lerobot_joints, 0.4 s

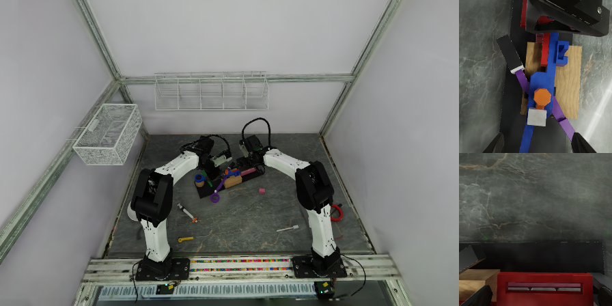R joints 30 125 97 -33 4 5, 474 -52 71, 46 18 -87, 39 -92 1, 92. L joints -21 110 83 -39 18 38, 399 95 100, 24 -44 -87, -88 -47 0, 60. Camera -114 58 871, 64 -2 -77, -2 -100 1
{"right_j1.pos": 29.9, "right_j2.pos": 124.9, "right_j3.pos": 97.3, "right_j4.pos": -32.6, "right_j5.pos": 3.8, "right_j6.pos": 5.4, "right_grip.pos": 99, "left_j1.pos": -20.9, "left_j2.pos": 110.2, "left_j3.pos": 82.8, "left_j4.pos": -38.7, "left_j5.pos": 18.5, "left_j6.pos": 38.0, "left_grip.pos": 64}

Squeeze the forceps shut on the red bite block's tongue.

{"right_j1.pos": 30.1, "right_j2.pos": 121.1, "right_j3.pos": 96.5, "right_j4.pos": -34.9, "right_j5.pos": 4.0, "right_j6.pos": 5.8, "right_grip.pos": 100, "left_j1.pos": -20.9, "left_j2.pos": 110.2, "left_j3.pos": 82.8, "left_j4.pos": -38.7, "left_j5.pos": 18.5, "left_j6.pos": 38.0, "left_grip.pos": 65}
